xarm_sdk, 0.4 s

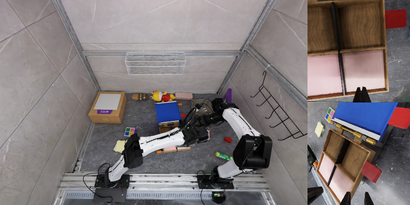R 292 -201 181, 7 69 -72, 50 -65 -58, 18. L 189 -112 161, 35 -4 -94, 4 -100 6, 0. Camera -122 54 892, 65 1 -76, 1 -100 0
right.set_servo_cartesian([292.5, -200.7, 181.4, -141.1, -22.9, 20.1])
right.set_gripper_position(164)
left.set_servo_cartesian([189.4, -112.0, 161.2, 176.3, -20.3, 3.7])
left.set_gripper_position(0)

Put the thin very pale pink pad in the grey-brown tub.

right.set_servo_cartesian([213.6, -201.5, 162.9, -128.8, -5.0, 2.1])
right.set_gripper_position(167)
left.set_servo_cartesian([190.5, -96.9, 154.7, 180.3, -21.9, 7.7])
